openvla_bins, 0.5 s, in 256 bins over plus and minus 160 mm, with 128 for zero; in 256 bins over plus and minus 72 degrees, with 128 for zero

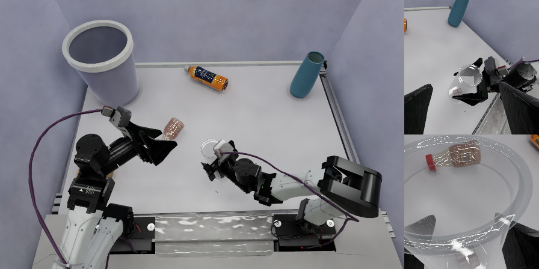R 30 75 922, -67 -52 53, 70 -67 23, 78. L -104 7 727, 76 -55 34, 58 35 -74, 86. Camera 956, 0 -50 -87

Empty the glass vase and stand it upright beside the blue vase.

162 111 152 131 175 97 108 128 128 128 128 128 128 255
